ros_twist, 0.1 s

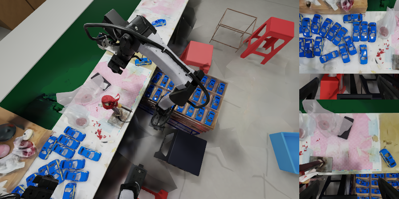R 272 -280 555, 49 -3 -87, -1 -100 2, 92. L 272 270 549, 48 -1 -88, -1 -100 1, 92. Camera 0 0 1026, 14 -33 -93, -92 -39 0

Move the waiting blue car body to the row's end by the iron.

right_twist: {linear: {x: 0.001, y: -0.061, z: -0.053}, angular: {x: 0.15, y: 0.01, z: -0.57}}
right_gripper: {position: 0.078}
left_twist: {linear: {x: 0.000, y: 0.000, z: 0.000}, angular: {x: 0.00, y: 0.00, z: 0.00}}
left_gripper: {position: 0.092}
